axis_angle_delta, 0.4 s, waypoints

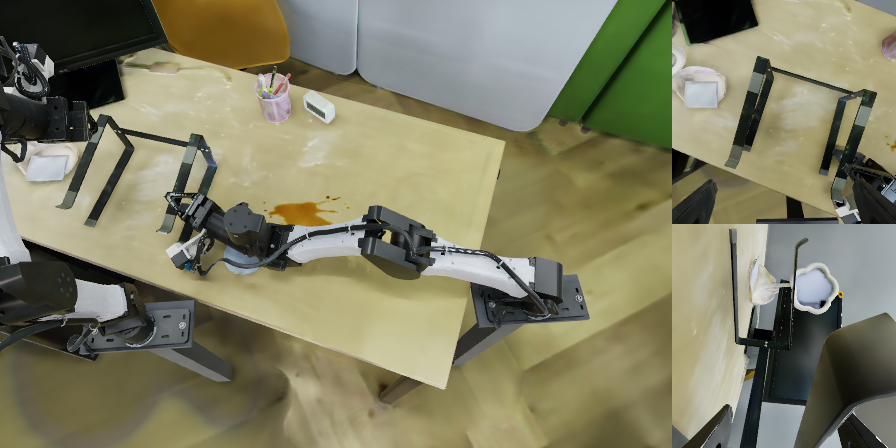R 238 314 92, 54 84 4, -17 6 98, 68. L 279 441 307, 48 -2 -88, -1 -100 1, 92. Camera -234 -3 955, 42 -1 -91, -6 -100 -2

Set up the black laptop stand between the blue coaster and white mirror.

right position: -2.3 -4.9 3.0; rotation: 0.96 0.12 -0.25 0.8; gripper: 8.7
left position: 0.0 0.0 0.0
